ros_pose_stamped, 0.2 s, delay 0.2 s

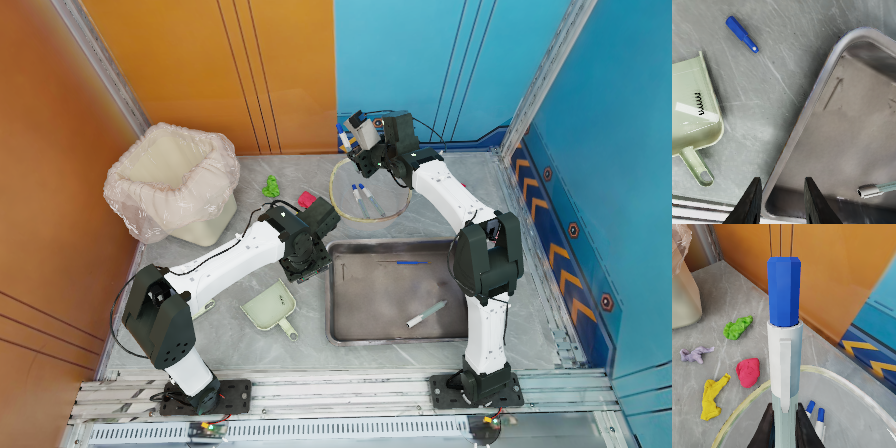R 536 -49 235, 60 61 -52, 72 -70 2, 14. L 251 59 138, 12 -10 -99, 40 -90 15, 30. Camera -120 -8 912, 55 1 -84, -2 -100 -2
right_pose: {position: {x: 0.5361, y: -0.0494, z: 0.2351}, orientation: {x: -0.801, y: -0.343, z: -0.456, w: 0.184}}
right_gripper: {position: 0.0141}
left_pose: {position: {x: 0.2511, y: 0.0591, z: 0.1383}, orientation: {x: 0.974, y: 0.210, z: 0.049, w: 0.064}}
left_gripper: {position: 0.0300}

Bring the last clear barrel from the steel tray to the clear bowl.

right_pose: {position: {x: 0.5285, y: -0.0882, z: 0.1962}, orientation: {x: -0.907, y: -0.241, z: -0.325, w: 0.114}}
right_gripper: {position: 0.0000}
left_pose: {position: {x: 0.2428, y: 0.0921, z: 0.1009}, orientation: {x: 0.967, y: 0.209, z: 0.142, w: 0.001}}
left_gripper: {position: 0.0303}
